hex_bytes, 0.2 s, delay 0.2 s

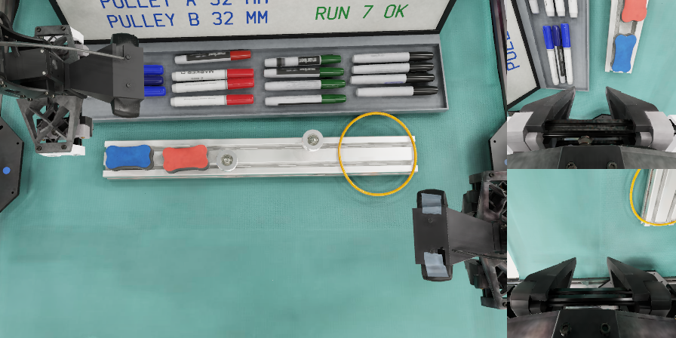R 281 558 16, 2 100 1, 0 -1 100, 46. L -234 548 198, 3 99 12, 4 12 -99, 44. Camera 681, -1 98 20, 100 1 0

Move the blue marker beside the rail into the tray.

8008008008008008004D27B49657E67C47F17ED4CC
